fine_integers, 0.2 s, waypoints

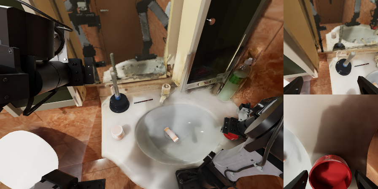R 148 -429 18, 22 -13 -97, -50 -87 0, 80. L 279 166 318, 84 -3 -54, -3 -100 0, 92. Camera -51 3 557, 66 -8 -75, -11 -99 0
14755,-42853,1814,29499,-7899,3861,8018,27937,16647,31782,27455,-454,14970,9200

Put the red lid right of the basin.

15117,-42902,1750,29370,-7854,3989,7433,27938,16648,31786,27454,-453,14972,9200
